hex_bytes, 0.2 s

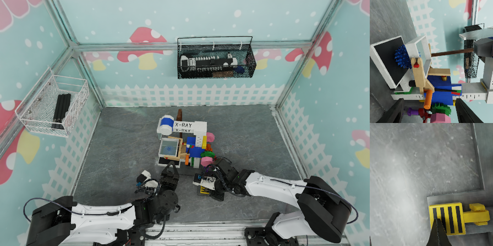R 102 850 301, -49 86 12, 23 0 97, 0. L -57 709 339, 11 15 98, 23 -97 12, 71. Camera 892, 0 77 63, 100 0 0

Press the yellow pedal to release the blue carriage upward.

7EB8038337F88097F9FFF8008008008008008003F1
